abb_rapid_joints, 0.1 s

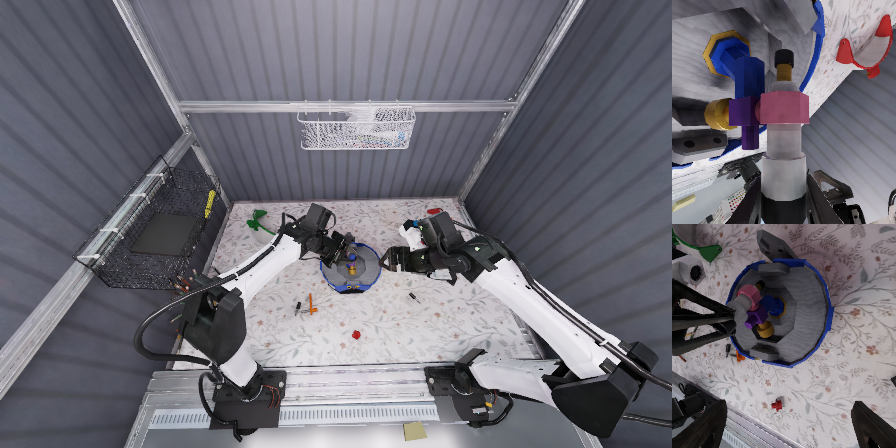R joints 27 74 71 -54 -14 30, 265 -118 213, 35 48 -81, 13 -88 -46, 89. L joints -30 99 80 -37 38 -82, 316 1 176, 8 -75 -66, 61 -49 62, 27. Camera -59 56 792, 64 -1 -77, -2 -100 -1
T_ROB_R: MoveAbsJ [27.4,73.8,70.9,-54.3,-14.3,30.2], vmax, fine, tool0;
T_ROB_R: g_MoveTo 89.1;
T_ROB_L: MoveAbsJ [-30.0,98.8,79.7,-37.2,38.5,-81.9], vmax, fine, tool0;
T_ROB_L: g_MoveTo 27.3;

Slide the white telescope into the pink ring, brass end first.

T_ROB_R: MoveAbsJ [28.8,63.5,60.5,-45.6,-8.3,21.3], vmax, fine, tool0;
T_ROB_R: g_MoveTo 89.8;
T_ROB_L: MoveAbsJ [-29.5,103.8,87.2,-47.3,38.0,-73.2], vmax, fine, tool0;
T_ROB_L: g_MoveTo 15.4;
